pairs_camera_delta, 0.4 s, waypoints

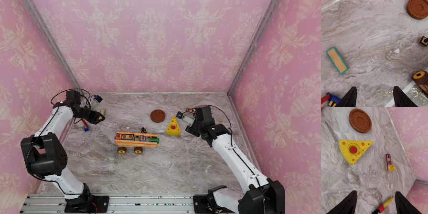R 166 79 808, -13 -8 99, 46 -89 -1, 60. L -355 56 899, 39 19 90, 80 42 -43, 55. Camera 872, -1 -64 -77

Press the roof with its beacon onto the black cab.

R: position x=+78 y=-54 z=+97 rotation rx=-26.0 ry=-16.4 rz=+3.3 grip=+1 | L: position x=+0 y=+0 z=+0 rotation rx=+0.1 ry=-0.1 rz=+0.0 grip=+1
